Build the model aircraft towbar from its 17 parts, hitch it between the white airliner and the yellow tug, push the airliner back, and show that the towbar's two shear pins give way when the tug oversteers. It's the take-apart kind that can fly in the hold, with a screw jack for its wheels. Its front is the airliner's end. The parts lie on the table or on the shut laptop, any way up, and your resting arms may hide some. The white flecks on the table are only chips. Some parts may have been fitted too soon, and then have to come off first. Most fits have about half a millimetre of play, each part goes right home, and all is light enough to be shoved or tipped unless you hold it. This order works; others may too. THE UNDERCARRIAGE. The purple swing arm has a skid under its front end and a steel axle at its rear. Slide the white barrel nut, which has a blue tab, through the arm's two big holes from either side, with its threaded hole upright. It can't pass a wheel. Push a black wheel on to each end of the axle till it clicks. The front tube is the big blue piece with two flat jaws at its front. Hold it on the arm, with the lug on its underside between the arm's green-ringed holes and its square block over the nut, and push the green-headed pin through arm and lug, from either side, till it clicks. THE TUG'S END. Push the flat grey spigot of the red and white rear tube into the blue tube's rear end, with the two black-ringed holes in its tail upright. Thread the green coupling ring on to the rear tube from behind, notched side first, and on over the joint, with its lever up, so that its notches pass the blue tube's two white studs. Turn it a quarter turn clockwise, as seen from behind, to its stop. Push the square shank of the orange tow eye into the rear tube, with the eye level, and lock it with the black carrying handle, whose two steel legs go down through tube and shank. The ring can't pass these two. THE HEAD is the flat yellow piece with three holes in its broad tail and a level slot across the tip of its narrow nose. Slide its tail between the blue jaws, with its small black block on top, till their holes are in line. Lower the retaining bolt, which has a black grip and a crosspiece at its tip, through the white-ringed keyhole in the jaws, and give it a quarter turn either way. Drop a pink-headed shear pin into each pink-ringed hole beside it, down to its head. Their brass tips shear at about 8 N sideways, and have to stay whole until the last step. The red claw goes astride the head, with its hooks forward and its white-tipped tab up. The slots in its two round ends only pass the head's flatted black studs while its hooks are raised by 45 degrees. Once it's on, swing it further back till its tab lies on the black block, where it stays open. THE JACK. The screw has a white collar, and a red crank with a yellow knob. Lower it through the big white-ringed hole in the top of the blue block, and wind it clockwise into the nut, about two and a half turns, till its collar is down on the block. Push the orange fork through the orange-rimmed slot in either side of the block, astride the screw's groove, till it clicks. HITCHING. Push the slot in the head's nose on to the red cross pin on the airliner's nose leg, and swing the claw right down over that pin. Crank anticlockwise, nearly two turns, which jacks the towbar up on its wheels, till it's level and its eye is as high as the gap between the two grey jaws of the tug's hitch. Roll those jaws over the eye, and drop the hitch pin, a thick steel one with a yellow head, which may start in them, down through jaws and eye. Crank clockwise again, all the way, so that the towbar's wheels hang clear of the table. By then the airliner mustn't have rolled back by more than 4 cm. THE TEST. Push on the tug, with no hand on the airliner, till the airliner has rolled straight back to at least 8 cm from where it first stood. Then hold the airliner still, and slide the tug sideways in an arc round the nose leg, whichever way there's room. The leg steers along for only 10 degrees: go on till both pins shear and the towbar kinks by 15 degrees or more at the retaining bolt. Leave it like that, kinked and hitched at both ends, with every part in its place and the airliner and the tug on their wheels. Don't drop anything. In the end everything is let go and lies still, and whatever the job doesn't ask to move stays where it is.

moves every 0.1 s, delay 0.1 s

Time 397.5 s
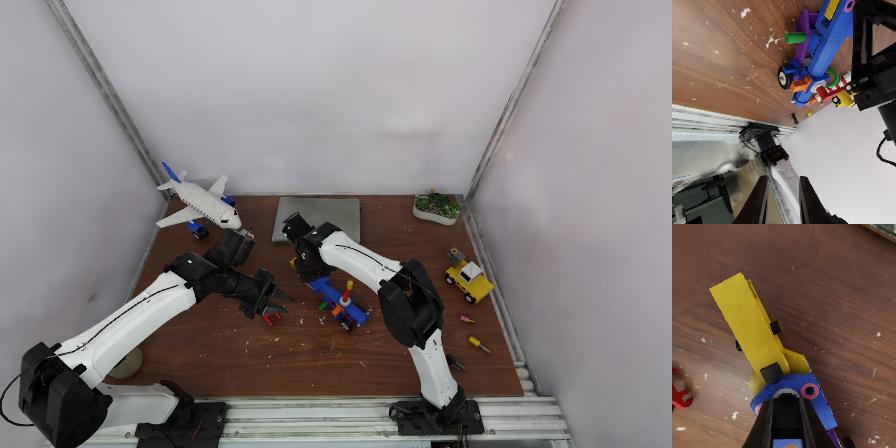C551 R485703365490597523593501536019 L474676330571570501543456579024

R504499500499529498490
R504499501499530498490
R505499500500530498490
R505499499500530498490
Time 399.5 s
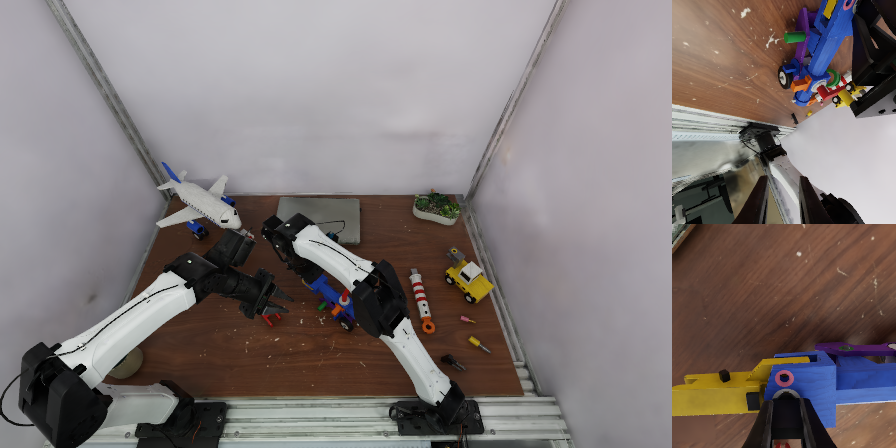C551 R484703366516597517572500430019 L474676330571570501543456579024

R503499502
R502499502
R502499501
R502499500
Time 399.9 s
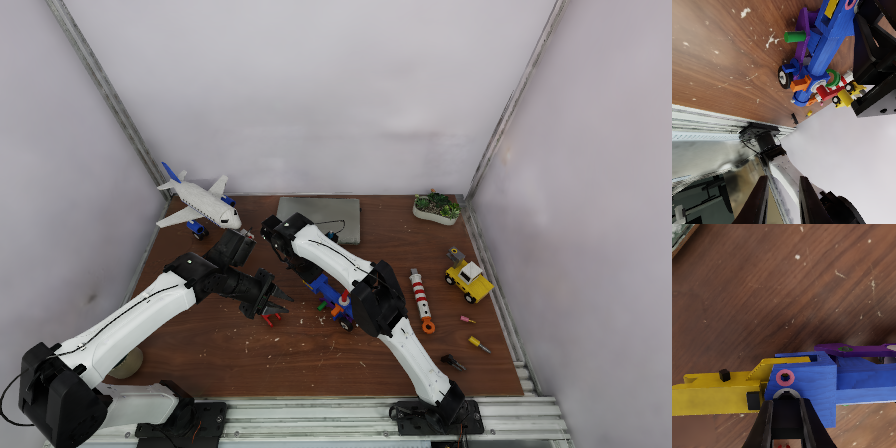C551 R485703366517597517571500430019 L474676330571570501543456579024

R502499500
hold
hold
hold
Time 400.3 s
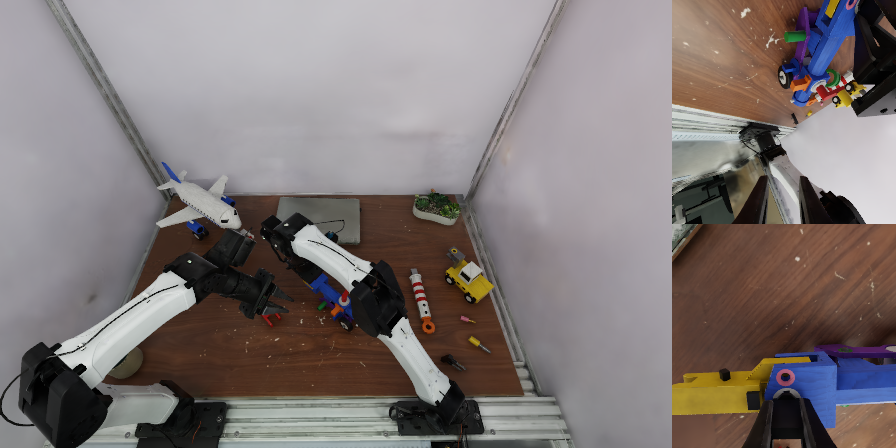C551 R485703366518597517571499430019 L474676330571570501543456579024

R501499500500500500518
R501499500500500500518
R501499499500500500514
hold
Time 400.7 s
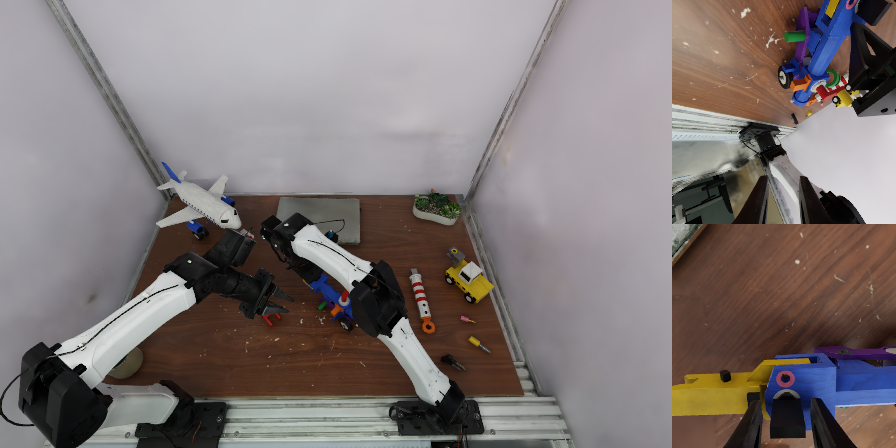C551 R485703367519597518571499430036 L474676330571570501543456579024

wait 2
R501493496 L494502508499496503500
R501486495498501499500 L488504516499493506500
R502479493 L482507524498490509500
R501474493498501499500 L478512528497487512500
R515486501498505498500 L473517531495486514500
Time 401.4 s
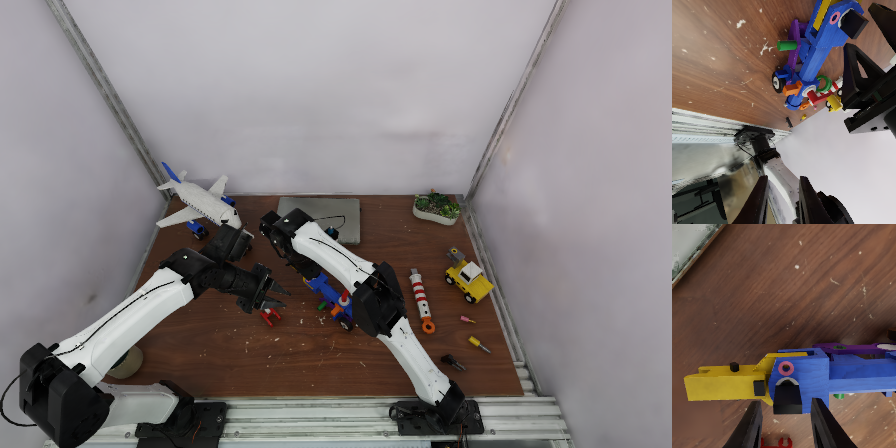C551 R485697367518597519571501429036 L472674334570572505539456581024

R526495511498509498500 L470518532495485515500
R536502518498512498500 L469517533496484515500
R542502523500514499500 L467518531495485515500
R544501523501514500500 L465518529495485515500
